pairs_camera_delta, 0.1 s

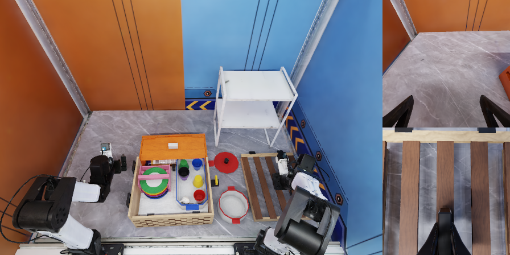R 378 233 898, -1 23 97, 100 -3 2, 16. L -369 137 955, -16 -41 90, 99 -5 15, 97. Camera 891, -1 -65 -76

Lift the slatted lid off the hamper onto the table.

R: position x=+5 y=-6 z=+5 rotation rx=+2.1 ry=+1.0 rz=+0.5 grip=-16 | L: position x=+0 y=+0 z=+0
